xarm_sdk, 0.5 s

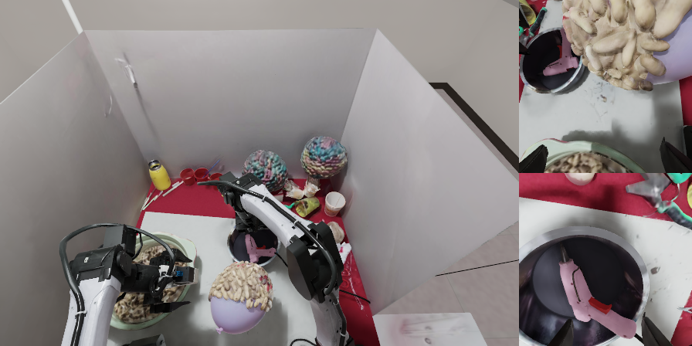R 347 -39 119, 14 -23 -96, 4 -97 24, 54. L 158 147 193, 16 -65 -75, -98 -2 -20, 91. Camera -60 -24 861, 65 -3 -76, -3 -100 1
right.set_servo_cartesian([346.6, -39.5, 118.6, 166.2, -7.4, 4.4])
right.set_gripper_position(496)
left.set_servo_cartesian([158.2, 146.6, 193.3, -165.0, -39.4, -98.5])
left.set_gripper_position(843)

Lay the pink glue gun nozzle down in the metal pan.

right.set_servo_cartesian([353.4, -39.7, 145.7, 167.0, -11.3, 6.9])
right.set_gripper_position(503)
left.set_servo_cartesian([158.3, 146.6, 193.1, -165.0, -39.4, -98.5])
left.set_gripper_position(850)
